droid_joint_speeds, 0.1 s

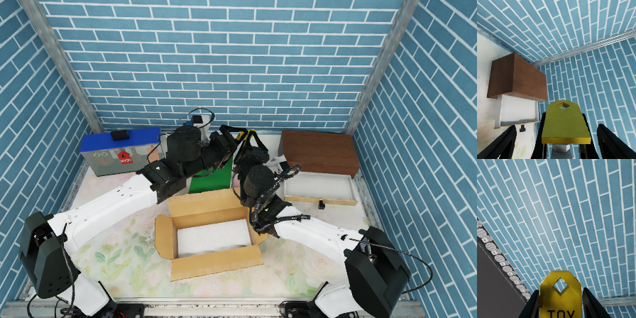R joints 45 81 52 43 44 101, 382 -96 346, 99 0 15, 14 34 -93, 39. L joints -44 93 82 1 3 -70, 373 -63 349, 67 -72 -17, -13 -34 93, 79. Camera -132 -48 875, 64 -2 -77, -1 -100 2

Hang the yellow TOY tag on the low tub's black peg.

[0.00, 0.00, 0.00, 0.00, 0.00, 0.00, 1.00, -0.01, 0.00, 0.00, 0.00, 0.00, 0.00, 0.15]
